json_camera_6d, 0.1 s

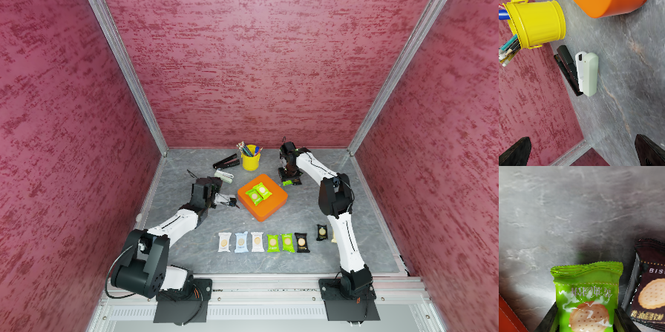R 194 71 1069, -6 48 88, 97 -17 15, 40. L -153 99 916, 14 -28 95, -27 91 30, 91. Camera 893, 1 -64 -77
{"right": {"position": [0.194, 0.071, 1.069], "rotation": [-0.225, -0.862, 0.455, 0.973, -0.172, 0.155], "gripper": 0.040}, "left": {"position": [-0.153, 0.099, 0.916], "rotation": [0.952, 0.301, -0.054, -0.271, 0.913, 0.304], "gripper": 0.091}}

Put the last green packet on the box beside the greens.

{"right": {"position": [0.201, 0.033, 0.994], "rotation": [-0.224, -0.874, 0.432, 0.972, -0.172, 0.158], "gripper": 0.038}, "left": {"position": [-0.153, 0.099, 0.916], "rotation": [0.952, 0.302, -0.054, -0.273, 0.913, 0.304], "gripper": 0.092}}
